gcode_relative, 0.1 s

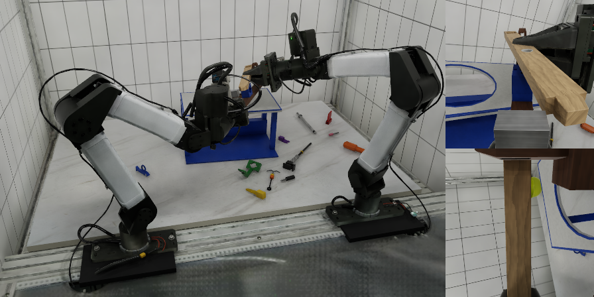R 337 -63 294, 58 77 -26, -15 -21 -96, 12. L 217 0 261, 85 -52 -2, -50 -83 25, 24. Camera -759 259 685, 85 -19 -49, -22 -98 0

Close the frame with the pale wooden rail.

T1 G91 G1 X-0.8 Y-0.2 Z-5.0 A-0.3 B1.6 C0.9 S0.0
T2 G91 G1 X0.6 Y2.4 Z7.9 A-1.7 B-0.8 C0.6 S0.0
